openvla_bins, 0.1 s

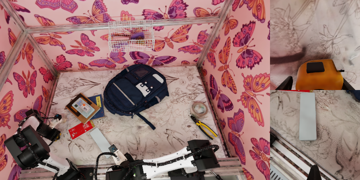R -80 347 793, -38 0 93, 79 -52 33, 0. L -505 284 978, 2 54 84, 93 30 -22, 69. Camera 983, -3 -54 -84

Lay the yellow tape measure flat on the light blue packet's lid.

128 128 128 128 128 128 0 128 128 128 128 128 128 191
